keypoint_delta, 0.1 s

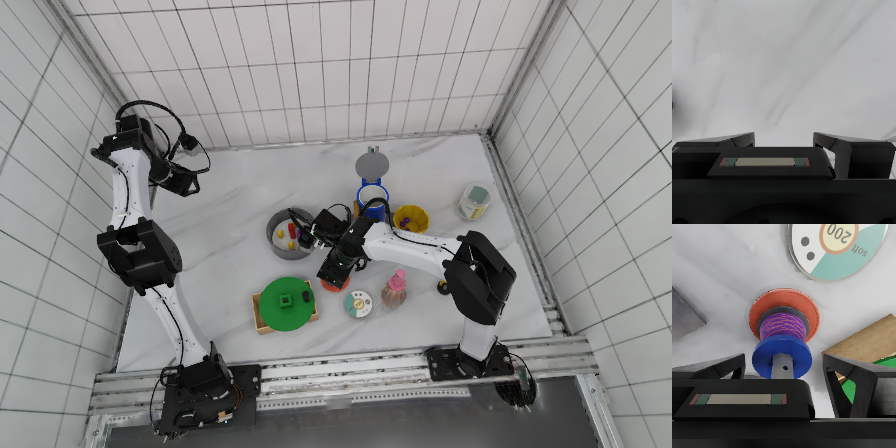R -23 864 368, -24 96 12, -44 0 -90, 74. L -415 767 571, 15 94 31, -90 0 44, 56. Camera 933, -2 86 50, 100 2 0

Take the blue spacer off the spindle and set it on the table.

R500498501500500504496500496 L500500500496500502504500497
